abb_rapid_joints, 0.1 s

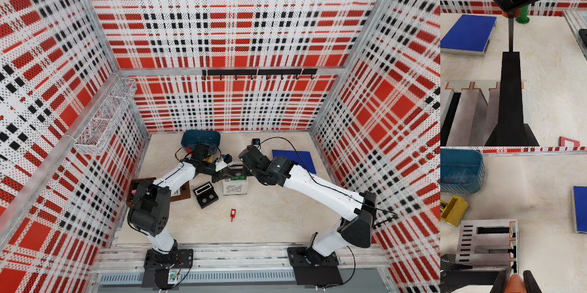R joints 51 89 86 -51 32 40, 314 -54 249, 72 7 -69, 5 -100 -4, 14. L joints -22 95 65 -22 54 46, 311 30 172, 4 -89 -46, -100 -5 1, 15. Camera -138 87 896, 65 -1 -76, -1 -100 0
T_ROB_R: MoveAbsJ [51.5,89.1,85.9,-51.4,32.2,39.6], vmax, fine, tool0;
T_ROB_R: g_MoveTo 13.9;
T_ROB_L: MoveAbsJ [-21.8,95.5,64.8,-22.2,54.2,46.3], vmax, fine, tool0;
T_ROB_L: g_MoveTo 15.2;

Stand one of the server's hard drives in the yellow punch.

T_ROB_R: MoveAbsJ [51.5,89.5,89.0,-55.5,32.0,39.0], vmax, fine, tool0;
T_ROB_R: g_MoveTo 0.0;
T_ROB_L: MoveAbsJ [-22.4,95.0,68.9,-29.8,51.8,47.7], vmax, fine, tool0;
T_ROB_L: g_MoveTo 0.0;
